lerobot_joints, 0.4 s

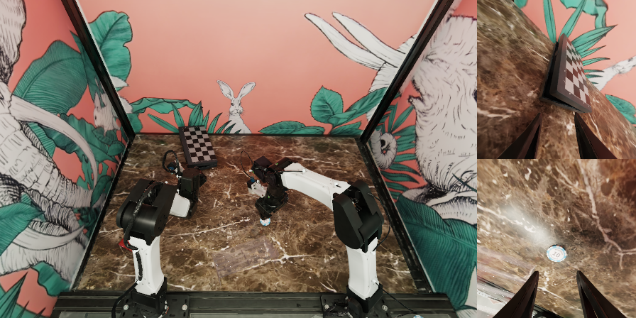R joints 38 117 92 -65 -6 -4, 294 -56 60, -8 7 -99, 65 -75 -11, 55. L joints -14 113 44 45 -18 -49, 477 241 55, 91 10 -40, 35 -72 60, 46. Camera -124 67 878, 64 -1 -77, 0 -100 2
{"right_j1.pos": 38.1, "right_j2.pos": 117.3, "right_j3.pos": 91.6, "right_j4.pos": -65.1, "right_j5.pos": -6.1, "right_j6.pos": -3.9, "right_grip.pos": 59, "left_j1.pos": -13.5, "left_j2.pos": 113.4, "left_j3.pos": 44.0, "left_j4.pos": 44.6, "left_j5.pos": -18.4, "left_j6.pos": -49.2, "left_grip.pos": 50}

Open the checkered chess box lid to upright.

{"right_j1.pos": 38.1, "right_j2.pos": 117.3, "right_j3.pos": 91.6, "right_j4.pos": -65.1, "right_j5.pos": -6.1, "right_j6.pos": -3.9, "right_grip.pos": 59, "left_j1.pos": -16.0, "left_j2.pos": 116.8, "left_j3.pos": 48.2, "left_j4.pos": 45.1, "left_j5.pos": -27.5, "left_j6.pos": -72.3, "left_grip.pos": 49}
